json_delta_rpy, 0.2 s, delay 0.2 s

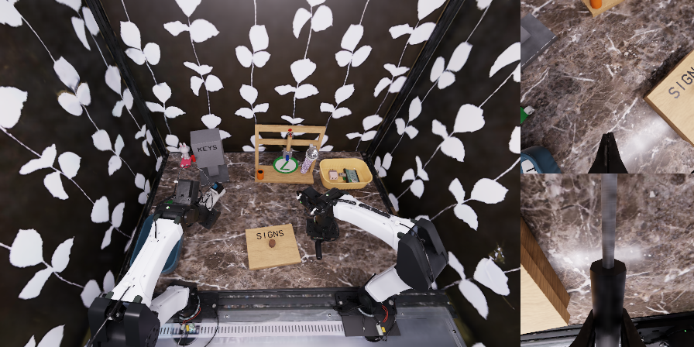R 198 -159 93, -7 -5 -100, -12 -99 5, 22. L 268 224 172, 47 -33 -82, -58 -82 0, 0. Camera -131 74 873, 64 -2 -77, -1 -100 1

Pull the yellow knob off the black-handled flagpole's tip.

{"right": {"position": {"x": 0.4, "y": 0.3, "z": 0.9}, "grip": 0.10}}
